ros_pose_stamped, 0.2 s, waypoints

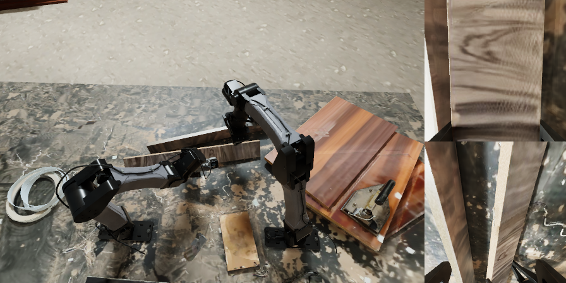R 361 -83 148, 3 12 -99, -94 -33 -6, 84. L 293 71 57, 71 -16 -69, -71 -12 -70, 76. Camera -116 -23 897, 51 2 -86, 4 -100 0
right_pose: {position: {x: 0.3607, y: -0.0834, z: 0.1476}, orientation: {x: -0.814, y: 0.578, z: 0.023, w: 0.055}}
right_gripper: {position: 0.0843}
left_pose: {position: {x: 0.2926, y: 0.0713, z: 0.0568}, orientation: {x: -0.669, y: 0.630, z: -0.340, w: 0.201}}
left_gripper: {position: 0.0757}

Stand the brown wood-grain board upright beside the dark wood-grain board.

right_pose: {position: {x: 0.3414, y: -0.0702, z: 0.1445}, orientation: {x: -0.798, y: 0.593, z: 0.098, w: 0.041}}
right_gripper: {position: 0.0831}
left_pose: {position: {x: 0.3067, y: 0.0666, z: 0.0840}, orientation: {x: -0.626, y: 0.570, z: -0.440, w: 0.301}}
left_gripper: {position: 0.0519}
